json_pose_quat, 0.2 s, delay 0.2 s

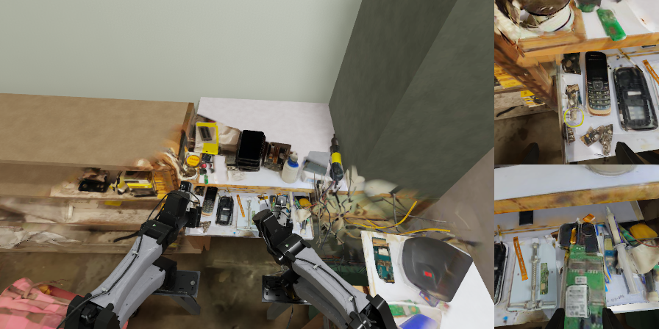R 209 -140 132, 73 -5 -68, -10 -99 -3, 33. L 229 164 131, 66 -7 -75, -11 -99 0, 70. Camera -174 -40 1029, 56 1 -83, 6 -100 3
{"right": {"position": [0.209, -0.140, 0.132], "rotation": [0.008, 0.916, -0.050, 0.398], "gripper": 0.033}, "left": {"position": [0.229, 0.164, 0.131], "rotation": [0.019, 0.933, -0.053, 0.356], "gripper": 0.070}}

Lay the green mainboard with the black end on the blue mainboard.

{"right": {"position": [0.175, -0.225, 0.215], "rotation": [0.042, 0.932, -0.118, 0.340], "gripper": 0.022}, "left": {"rotation": [0.018, 0.933, -0.054, 0.356]}}
